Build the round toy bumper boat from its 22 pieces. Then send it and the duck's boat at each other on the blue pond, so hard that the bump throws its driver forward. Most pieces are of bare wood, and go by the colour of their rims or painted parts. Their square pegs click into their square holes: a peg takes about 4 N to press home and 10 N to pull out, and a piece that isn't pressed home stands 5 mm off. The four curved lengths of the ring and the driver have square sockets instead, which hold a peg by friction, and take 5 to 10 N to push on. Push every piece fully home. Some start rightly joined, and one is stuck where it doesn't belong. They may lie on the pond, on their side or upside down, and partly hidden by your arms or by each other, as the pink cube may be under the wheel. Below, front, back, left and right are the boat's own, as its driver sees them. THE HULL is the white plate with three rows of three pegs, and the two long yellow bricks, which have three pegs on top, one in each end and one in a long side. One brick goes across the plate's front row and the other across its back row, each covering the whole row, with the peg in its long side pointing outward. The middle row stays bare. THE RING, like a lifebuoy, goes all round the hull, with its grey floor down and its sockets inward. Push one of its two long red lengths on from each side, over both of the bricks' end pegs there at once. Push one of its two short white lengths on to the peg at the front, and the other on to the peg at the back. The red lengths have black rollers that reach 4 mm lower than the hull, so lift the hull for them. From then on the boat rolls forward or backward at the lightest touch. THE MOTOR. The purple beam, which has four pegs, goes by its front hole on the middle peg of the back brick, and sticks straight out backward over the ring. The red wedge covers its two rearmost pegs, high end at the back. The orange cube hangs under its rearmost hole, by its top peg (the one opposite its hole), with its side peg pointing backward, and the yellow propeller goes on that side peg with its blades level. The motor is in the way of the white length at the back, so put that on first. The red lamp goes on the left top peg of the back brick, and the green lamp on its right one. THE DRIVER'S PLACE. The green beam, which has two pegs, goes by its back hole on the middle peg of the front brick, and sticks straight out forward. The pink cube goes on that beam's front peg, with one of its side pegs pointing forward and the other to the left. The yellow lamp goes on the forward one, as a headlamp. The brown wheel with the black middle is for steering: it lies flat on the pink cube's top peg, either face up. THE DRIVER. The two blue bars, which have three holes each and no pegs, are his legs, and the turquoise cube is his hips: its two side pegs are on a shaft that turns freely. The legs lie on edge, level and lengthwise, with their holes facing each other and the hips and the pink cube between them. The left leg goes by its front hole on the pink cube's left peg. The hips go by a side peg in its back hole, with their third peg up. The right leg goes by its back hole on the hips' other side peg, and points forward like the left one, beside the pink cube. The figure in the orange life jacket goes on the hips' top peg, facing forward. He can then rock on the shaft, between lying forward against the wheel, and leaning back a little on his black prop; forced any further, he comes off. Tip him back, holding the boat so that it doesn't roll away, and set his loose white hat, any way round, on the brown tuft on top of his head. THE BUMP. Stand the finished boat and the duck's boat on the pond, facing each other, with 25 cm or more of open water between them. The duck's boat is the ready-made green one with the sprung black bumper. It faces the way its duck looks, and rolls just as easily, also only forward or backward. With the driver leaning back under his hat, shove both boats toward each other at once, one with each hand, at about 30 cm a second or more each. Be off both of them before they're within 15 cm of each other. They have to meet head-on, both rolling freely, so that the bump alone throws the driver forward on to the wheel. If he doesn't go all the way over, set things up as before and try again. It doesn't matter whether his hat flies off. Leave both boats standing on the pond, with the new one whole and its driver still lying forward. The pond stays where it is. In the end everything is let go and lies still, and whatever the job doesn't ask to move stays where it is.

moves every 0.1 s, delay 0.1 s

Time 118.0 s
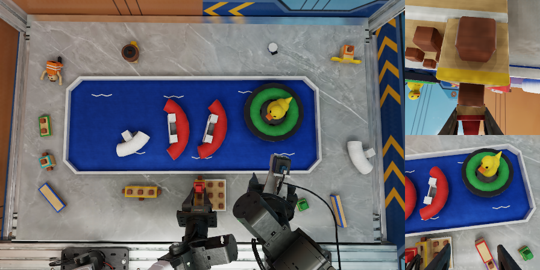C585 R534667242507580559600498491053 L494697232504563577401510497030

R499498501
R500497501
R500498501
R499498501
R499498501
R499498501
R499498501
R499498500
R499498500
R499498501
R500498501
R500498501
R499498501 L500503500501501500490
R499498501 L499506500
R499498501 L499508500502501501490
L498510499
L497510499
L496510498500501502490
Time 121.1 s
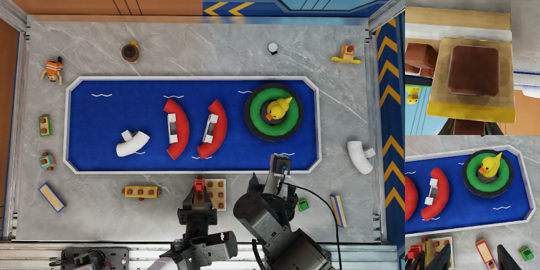C585 R534667242507580559600498491053 L494700233503564577401509496030

L507501503500501497490
L507501502500501497490
L506501500500501497490
L504501498
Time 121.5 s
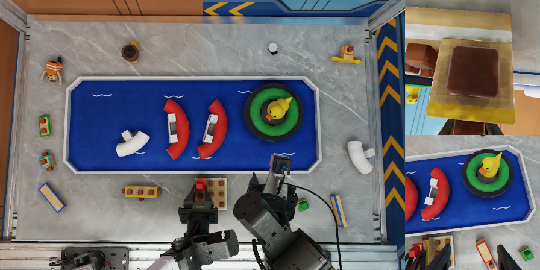C585 R534667242507580559600498491053 L495700234503563577401510496030

L504501498
L504501498
L504501498
L504501498
L503501499
L502501499
hold
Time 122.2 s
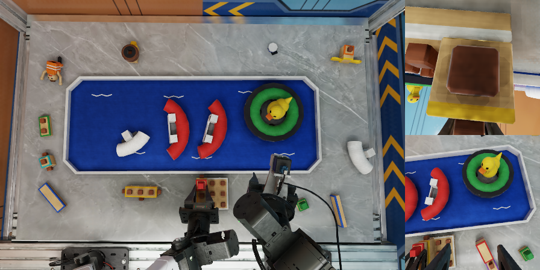C585 R534667242507580559600498491053 L496700234505563577401512496030

L500501499
hold
L499501499
L499502499
L499501499
L499502499
L499501498
L499501498
L499501498
L499501499
L499501499
L498501499
L499501499
L499501499
L498501499
L498501499
L499501499
L499501499
L498504498498501502490
L497507497497501504490
L497510496495501505490
L497513495494501507490
L496516494492502508490
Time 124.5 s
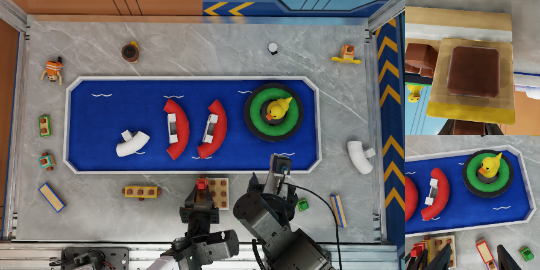C585 R534667242507580559600498491053 L496700234505563577401512496030

L496518492491502509490
L494518492492502508490
L494521491491502509490
L493523490489502509490
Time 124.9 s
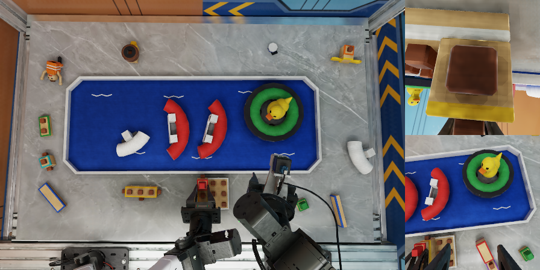C585 R534667242507580559600498491053 L496700234503564577400508496030

L493526489488502510490
L491528487487502510490
L490530486486502511490
L490533485485502511490
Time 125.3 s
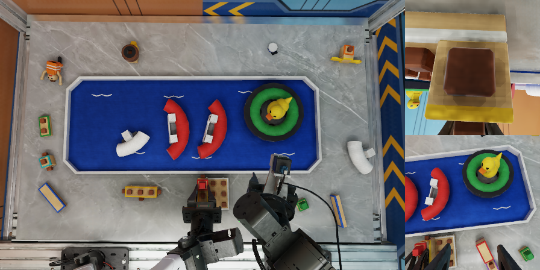C585 R534667242507580559600498491053 L497700234500565576400505496030

L490533485485502510490
L489535483484502510490
L487537482483502509490
L486540480482503509490
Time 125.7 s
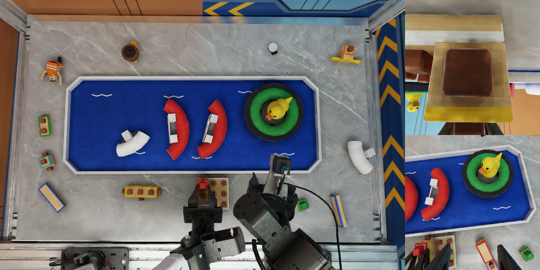C585 R534667242507580559600498491053 L497701234498566575400502496030

L485542479481503510490
L484544477480503510490
L483546476480503511490
L500500500500500500490
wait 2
L499503498
L498506497497501502490
L497510495496501503490
L496513493495501503490
L494517492493502504490
L493520491492502505490
L492520491492502505490
L491523489490502506490
L489526487487502507490
L488530485485502508490
L487533484483502508490
L486535482481503509490
L484538480478502509490
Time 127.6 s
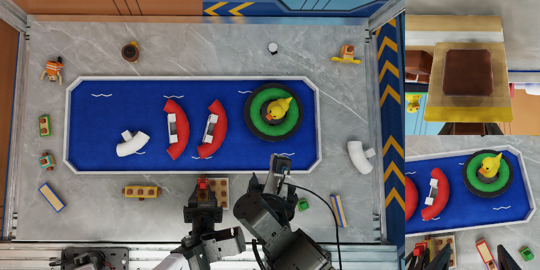C585 R534667242507580559600498491053 L497701234498567574400502496030

L481540479476502509490
L480540478476502509490
L479540477477502508490
L479540477478502507490
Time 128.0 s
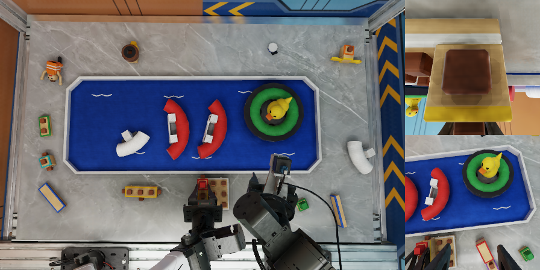C585 R534667242507580559600498491053 L497701234498569572400501496030

L479542477484503507490
L480543476489504507490
L482544476494504510490
L485544477497505513490
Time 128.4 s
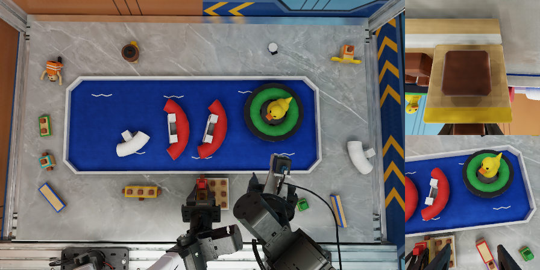C585 R534667242507580559600498491053 L496701234501567574400506497030

L485544479494504516490
L486544479491504518490
L486543479484503518490
L485542479480502517490
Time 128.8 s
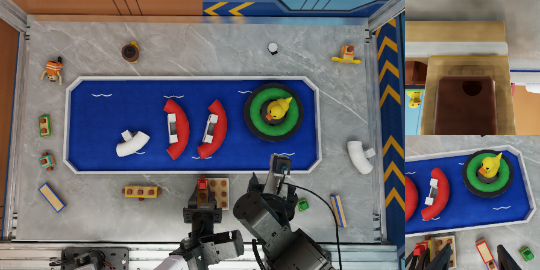C585 R534667242507580559600498491053 L497701234498560580400500497030

L483541479475502514490
L482540479472502512490
L482541477475503509490
L481542477478503507490
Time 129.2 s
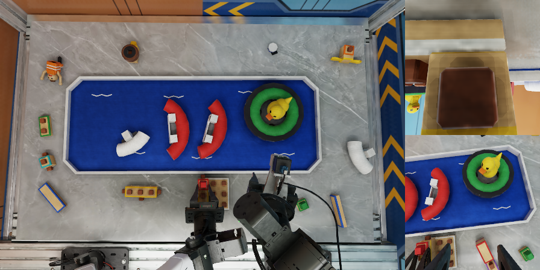C585 R534667242507580559600498491053 L497701234495564577400498495030

L481542476480504507490
L481542476480504508490
L482542476480504510490
L482542476480504510490
